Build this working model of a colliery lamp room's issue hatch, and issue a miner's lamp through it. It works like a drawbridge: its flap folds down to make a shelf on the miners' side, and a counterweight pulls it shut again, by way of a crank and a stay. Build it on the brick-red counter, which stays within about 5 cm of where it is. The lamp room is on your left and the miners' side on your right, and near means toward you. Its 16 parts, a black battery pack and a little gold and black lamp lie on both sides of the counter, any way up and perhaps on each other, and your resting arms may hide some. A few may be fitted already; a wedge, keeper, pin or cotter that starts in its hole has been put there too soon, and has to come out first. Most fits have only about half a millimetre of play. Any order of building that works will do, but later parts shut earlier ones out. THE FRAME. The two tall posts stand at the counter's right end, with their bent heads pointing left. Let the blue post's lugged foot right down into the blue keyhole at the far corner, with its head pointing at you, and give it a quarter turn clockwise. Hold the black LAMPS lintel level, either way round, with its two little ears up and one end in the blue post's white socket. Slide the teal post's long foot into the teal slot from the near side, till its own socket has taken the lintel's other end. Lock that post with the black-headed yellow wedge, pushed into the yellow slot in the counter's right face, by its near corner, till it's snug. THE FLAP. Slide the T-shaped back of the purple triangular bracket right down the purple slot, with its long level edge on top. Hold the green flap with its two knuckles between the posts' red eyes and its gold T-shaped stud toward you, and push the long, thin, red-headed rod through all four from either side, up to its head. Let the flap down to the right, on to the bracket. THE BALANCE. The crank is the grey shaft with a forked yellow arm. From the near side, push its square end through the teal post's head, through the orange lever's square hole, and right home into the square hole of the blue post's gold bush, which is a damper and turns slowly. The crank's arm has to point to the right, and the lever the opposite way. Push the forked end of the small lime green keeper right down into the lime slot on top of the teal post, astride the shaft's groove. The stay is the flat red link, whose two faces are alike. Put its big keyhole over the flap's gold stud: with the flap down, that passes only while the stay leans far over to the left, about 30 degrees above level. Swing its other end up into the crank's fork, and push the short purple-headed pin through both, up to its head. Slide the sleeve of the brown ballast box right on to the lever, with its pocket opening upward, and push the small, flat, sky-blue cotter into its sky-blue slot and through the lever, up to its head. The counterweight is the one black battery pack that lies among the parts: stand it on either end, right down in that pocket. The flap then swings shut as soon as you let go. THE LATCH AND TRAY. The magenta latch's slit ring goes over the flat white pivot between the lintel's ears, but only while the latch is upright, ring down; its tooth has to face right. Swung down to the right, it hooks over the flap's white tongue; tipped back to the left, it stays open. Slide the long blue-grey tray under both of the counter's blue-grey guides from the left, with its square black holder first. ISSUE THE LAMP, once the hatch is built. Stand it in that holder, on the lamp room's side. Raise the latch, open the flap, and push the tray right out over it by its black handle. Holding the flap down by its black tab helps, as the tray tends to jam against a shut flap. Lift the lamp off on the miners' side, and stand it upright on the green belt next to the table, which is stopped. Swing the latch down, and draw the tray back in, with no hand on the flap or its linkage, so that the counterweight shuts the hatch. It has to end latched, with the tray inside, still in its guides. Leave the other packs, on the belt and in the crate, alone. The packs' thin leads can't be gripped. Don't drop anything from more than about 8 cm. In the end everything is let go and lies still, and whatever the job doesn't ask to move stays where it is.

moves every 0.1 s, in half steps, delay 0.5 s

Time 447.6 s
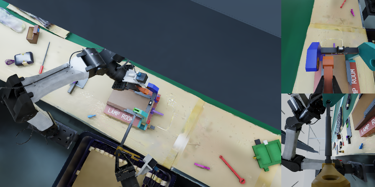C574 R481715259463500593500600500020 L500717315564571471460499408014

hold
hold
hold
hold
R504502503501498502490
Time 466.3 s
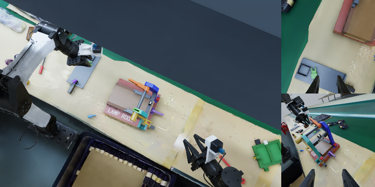C574 R547709270450530581586526544047 L445732351541591494496496400032

R470494475505476497500 L464550526504494513500
R469492477504480503500 L472536516501496511500
R472490478503484505500 L481524511500498509500
R472490480501486506500 L484522508499500507500
R476490483501488506500 L483520506499500507500
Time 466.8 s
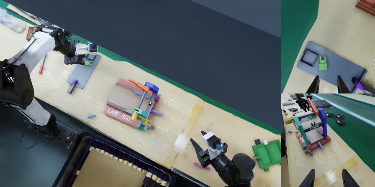C574 R551712271449542575583500556047 L437745360532595501504500400032

R482494486500490504500 L483520506499500507500
R487498491497494504500 L486518503499498507500
R493500495 L489512501
L495506498
hold
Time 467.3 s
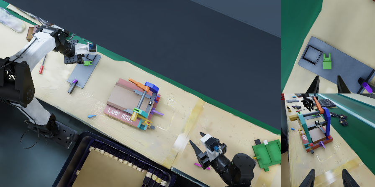C574 R550711270445541573580499561047 L435748361531595503504502400032

R501498502
R502498504
R502498504
R502498504
R502496504
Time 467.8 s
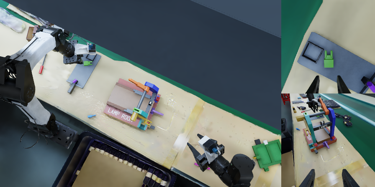C574 R548711268442541570577501563047 L433750362527596503505502400032

R502498504
hold
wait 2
L506508499499500498500
L511518499498502496500
L512524501
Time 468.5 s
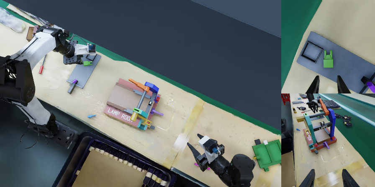C574 R548711268442541570578501563047 L433750361527596503505502400032

L514526502
L517522503
L519518502
L517518503
L519516502
L519514502
L519512502
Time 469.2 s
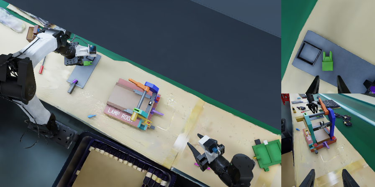C574 R548711269443541571578501563047 L433754361527596501505500400032

L519510502
L518510500
L517508498
L516508497
L514504497
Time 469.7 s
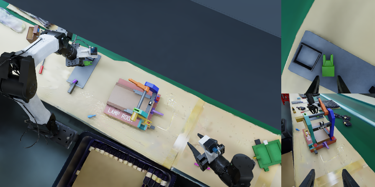C574 R548711269443541571578501563047 L434757362527596502505501400032

L514502497
L514500497
L514500497
L514500497
L513500498
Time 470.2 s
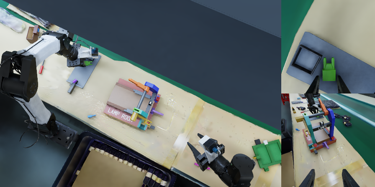C574 R548711269443541571578501563047 L434759362527596503505501400032

L508500498
L504498500
hold
hold
hold
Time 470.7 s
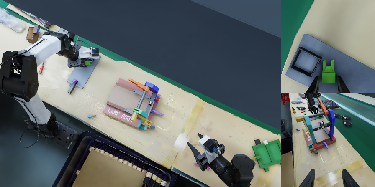C574 R548711269443541571578501563047 L436759362528596502504501400032

L501500502500500500468
L501500502500500500468
L499500503500500500480
L499500503500500500480
L499498503502500499480
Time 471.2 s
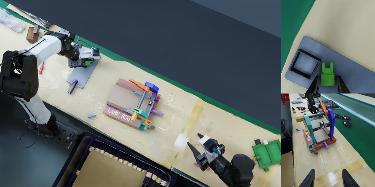C574 R548711269443541571578501563047 L436759362529596502505500400032

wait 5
L500474500
L502448499
L502420499
L504398498
L507374488
L510360475
L520354455511512508490
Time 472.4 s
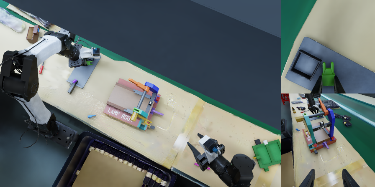C574 R548711269443541571578501563047 L436759362529596501505500400021

L528354439520524519490
L532366424533536531490
L528378426543542539490
L525396428551544544490
L523406433556544546490
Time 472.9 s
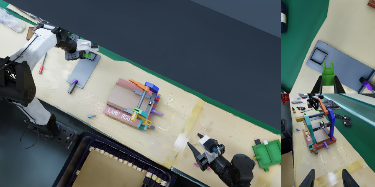C574 R548711269443541571578501563047 L439737363530595506503505400021

L528412435559544544490
L530414439563542543490
L533420439565540542490
L536422442567538541490
L537428444568536538490
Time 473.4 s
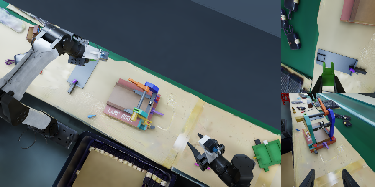C574 R548711269443541571578501563047 L452715347518596522469526409021

L541432447569534536490
L544444449571534536490
L549452449571534536490
L549454454571536532490
L551452458569536528490
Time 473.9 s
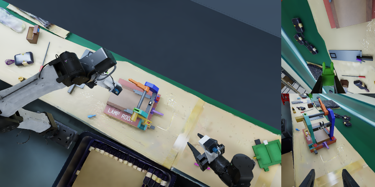C574 R548711269443541571578501563047 L465703328511587548431541441021

L542454468565532524490
L539456474560530522490
L533460482554528520490
L533460482551528517490
L531464482548526517490
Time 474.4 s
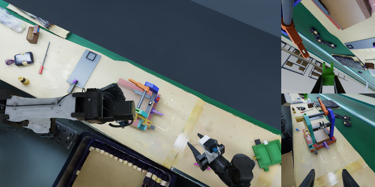C574 R548711269443541571578501563047 L478700312514568572409537482021

L531470482545526516490
L530476483545526516490
L528480484546526517490
L528480484544526517490
L526478485543526515490
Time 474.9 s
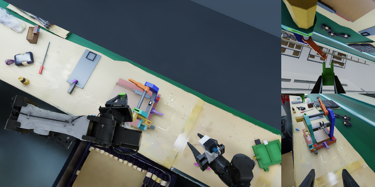C574 R548711269443541571578501563047 L486697304522552583404525510021

L528480484542524513490
L527478482538522510490
L525480483530514501490
L520488486522506496490
L510496493519500493490
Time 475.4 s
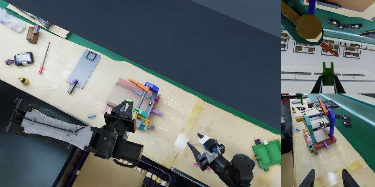C574 R548711269443541571578501563047 L492699299532540586405510531021

L504510500518498496490
L500506504516498497490
L500494504513498496490
L500488504511498495490
L497488504512498497490
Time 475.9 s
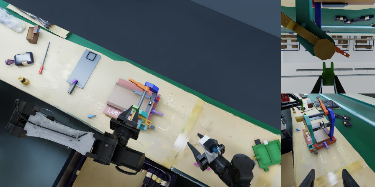C574 R548711269443541571578501563047 L497701295540533586409502542021

L497488504513498498490
L497488504513498498490
L497488504511498499490
L497490504509498500490
L497494504507498501490
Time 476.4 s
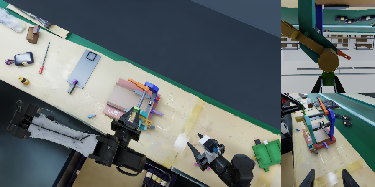C574 R548711269443541571578501563047 L497704295540531586409502541021

L499496503
hold
hold
hold
hold
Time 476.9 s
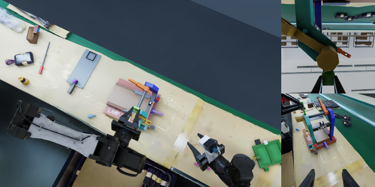C574 R548711269443541571578501563047 L497703295539527588409501541021

hold
hold
L501502497496500497490
L503504496494500496490
L503506496495500498490
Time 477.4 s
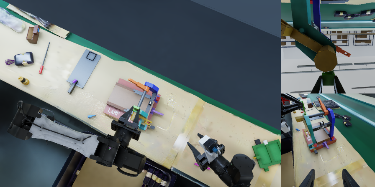C574 R548711269443541571578501563047 L497703295539526588409499541021

L503504496
L503504496
L503504496
L501504497
L501504497
L501504497
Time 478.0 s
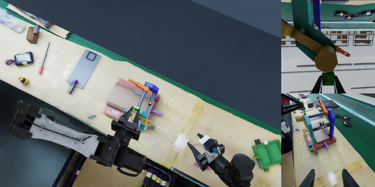C574 R548711269443541571578501563047 L497703295539526588408500540021

L502506499
L502506499
L500506500
L500506500
L498508501
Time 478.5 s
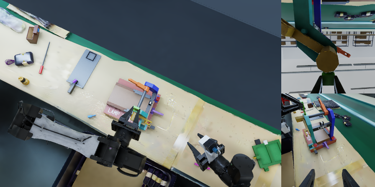C574 R548711269443541571578501563047 L497703295539527588408501540021

L498510501
L499512503
L499514503
L499516503
L497516504
L497514504
L497514504
L497512504
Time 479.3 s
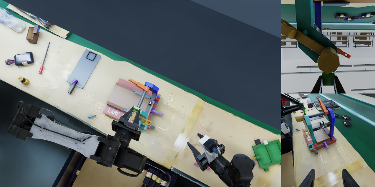C574 R548711269443541571578501563047 L497703295539528588409502540021

L495512504
L495510504
L497506504
hold
hold
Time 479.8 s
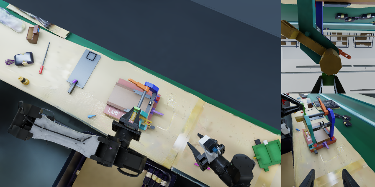C574 R548711269443541571578501563047 L497704295539528588409502540021

hold
hold
L500506500
L500512500
L500516500
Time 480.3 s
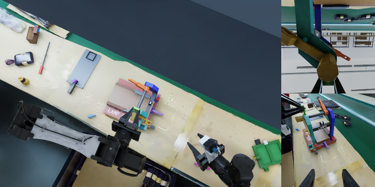C574 R548711269443541571578501563047 L497706295539528588409501541021

L502518499497500499490
L502514499
L503514496
L503518496496500502490
L501516497
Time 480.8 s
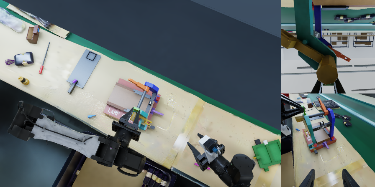C574 R548711269443541571578501563047 L497707295539528588409500541021

L502514499
L502510499
L502510499
L502510499
L502510499
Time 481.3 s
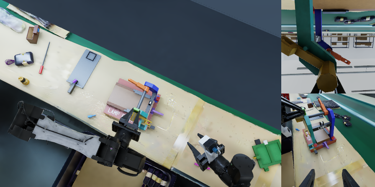C574 R548711269443541571578501563047 L497709295539529587409500541021

L502510499
L501510497
L502510499
L501510497
L501510497
L499508498
L499508498
L499508498
R529504490491504495500 L500502500498500501516
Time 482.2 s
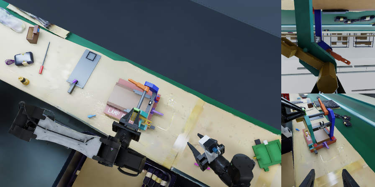C574 R548711269443541571578501563047 L497709295539528588409500541021

R557508484482508491500 L500496500500500500516
R591512471471512485500 L500496500500500500514
R606508462464510482500 L498494501
R618522445454508478500 L496488491
R621540430445506478500 L491482482
R623554420439504481500 L486476471
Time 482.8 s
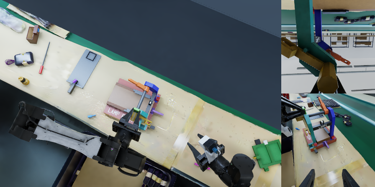C574 R551713268445545571580502561047 L497709295539528588409501540035

R619562415438504482500 L481470460
R619566415438504479500 L472454460
R620568417439504476500 L467434465507500496500
R624570422441506475500 L461416492500496491500
R629574426443508474500 L456408515494492487500
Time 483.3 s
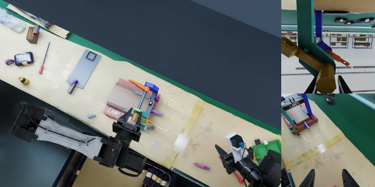C574 R580716264464569563589504546047 L497710293539530587408502540036

R627576431446508475500 L455414531476486478500
R624574435447510474500 L453414536459482467500
R611564446453508476500 L449418542445478456500
R602556453460508477500 L447426542439476452500
R585544461467506483500 L448438539434476452500
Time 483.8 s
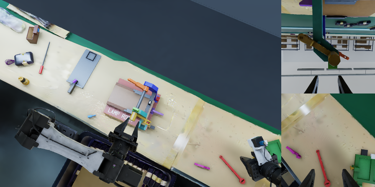C574 R606731252479591537594508535047 L493706285538534586408503540036

R574536464472506485500 L449448536433478450500
R563530469476506487500 L449454536433478448500
R553526472480506490500 L446462535433478448500
R536514478484504494500 L448466534431478449500
R520504481489502496500 L450470533431478449500
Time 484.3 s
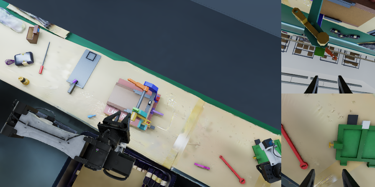C574 R626745244492599511596505526047 L485698291535555576407532520036

R509496487493502499500 L452474530433480448500
R505494487494500501500 L453474527432480447500
R503494488495500503500 L457476526433482446500
R500494487495500503500 L460474524433484444500
R498496487495500503500 L464478518434486443500
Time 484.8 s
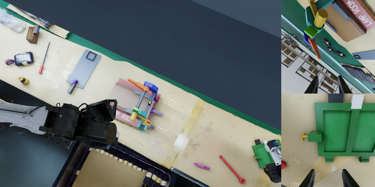C574 R635751241499600502597501523047 L473695300540575553419556482036

R495500489495500504500 L469478513436490442500
R494502492 L472480507439494443500
R496502495 L476480505442498441500
L480484501444500440500
L479486497446500440500
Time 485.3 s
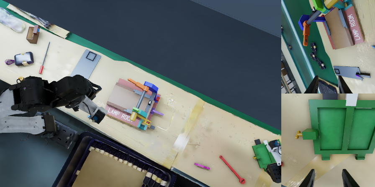C574 R636750241500600501597499523047 L460696310551581529445556438036

L482488491448500443500
L484490490449498445500
L490492489456500450500
L490494489463498456500
L490500489476500465500
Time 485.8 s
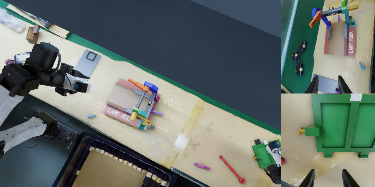C574 R635750239499600500597501523047 L452700318572570507477533408036

L488508493486500471500
L489520492497502479500
L490530494505504487500
L496514491512506492500
L499498494515504495500
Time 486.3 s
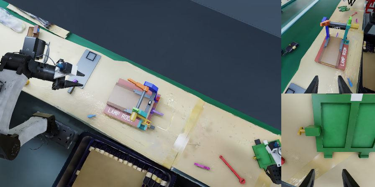C574 R635750239499600500597502523047 L448704321587548493492501400036

L501486497516504497500
L500486496514502497500
L499486494513502498500
L499486494513502498500
L499488494510502497500
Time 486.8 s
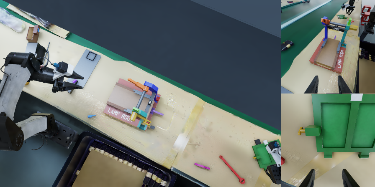C574 R635750239499600500597502523047 L446710320591541490492495400036

L500490496508502498500
L499494498
L499496498
hold
hold
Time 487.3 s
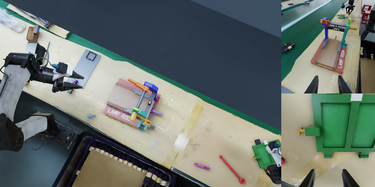C574 R636750239499600500597502523047 L446709320591541491491499400036

hold
hold
hold
hold
hold
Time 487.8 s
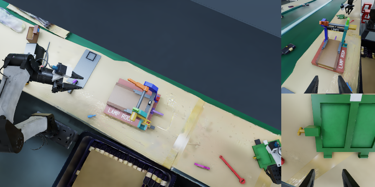C574 R636750240499600500597501523047 L446709320591540491490501400036

hold
hold
R498512501
R497526499
R496536500
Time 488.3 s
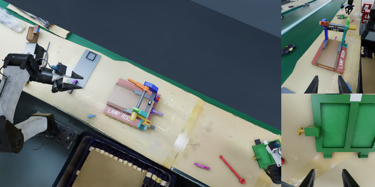C574 R636750240499600500597501523047 L446709320591540492490501400036

R497540499
R501534502
R504528505
R504524505
R502522504
R501518502
R499514503
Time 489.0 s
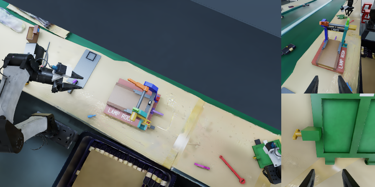C574 R635756239498600499597503523047 L446709320591540492490501400036

R501508502
R498506501
R497504499
R496504500
R497504499
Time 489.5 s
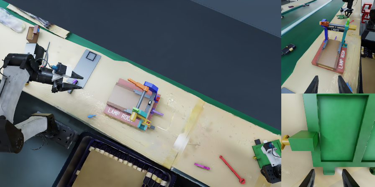C574 R635760239499600500597502523047 L446709320591540492490501400036

R496502497
R497502499
hold
hold
hold
R500500500500500500460
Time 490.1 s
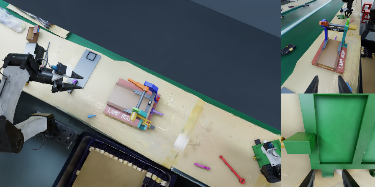C574 R636761240499600500597501523047 L446709320591540492490501400036

R500500500500500500460
R500500500500500500472
R500500500499500498483
R500500500499500498483
R502500499499500498483
hold
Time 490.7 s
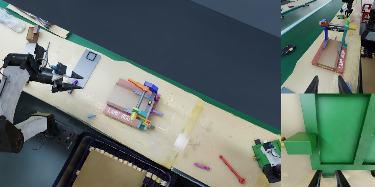C574 R635761239499600500597501523017 L446709320591540492490501400036

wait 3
R500474500 L523482489512506503500
R498450501500500500490 L544462476524510504500
R480432505502498504490 L573442462544516508500
R465418515504498505490 L586436462552514510500
R434406525507494510490 L604438471559510511500
R408402534510492515490 L615440484563502511500
R379398539511492522490 L624446495570498511500
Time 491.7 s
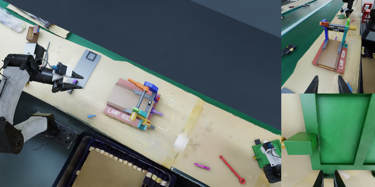C574 R635760239497600499597503523018 L449706318591541490487506401036

R361394539510492526490 L629452504575492508500
R348394541510494531490 L633464508580490505500
R344396541511494532490 L635474508584490504500
R339402539510496535490 L634484506588494502500
R336406538510496535490 L635488503591498500500
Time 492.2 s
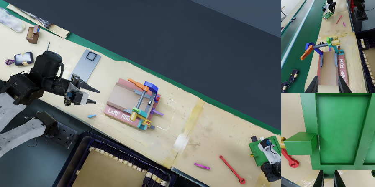C574 R623747244491600501595508529018 L468694299586549484461542418036

R332412540511496537490 L633492495591502496500
R333418541513498536490 L635496490590506494500
R334426543513498536490 L624504489583506493500
R335430545514498538490 L614506491576506492500
R353438545515500535490 L593500495564504491500
